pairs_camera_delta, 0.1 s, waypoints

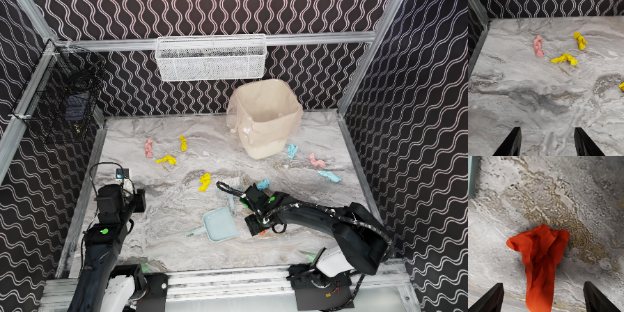R 98 244 965, -7 40 91, 89 -38 23, 73. L -333 116 894, -5 -36 93, 100 -5 4, 51. Camera 974, 0 -55 -83

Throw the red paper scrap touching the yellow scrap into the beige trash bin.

R: position x=-6 y=+2 z=+18 rotation rx=+0.8 ry=-0.4 rz=+1.1 grip=-8 | L: position x=+0 y=+1 z=+0 rotation rx=-0.1 ry=+0.0 rz=-0.1 grip=-1
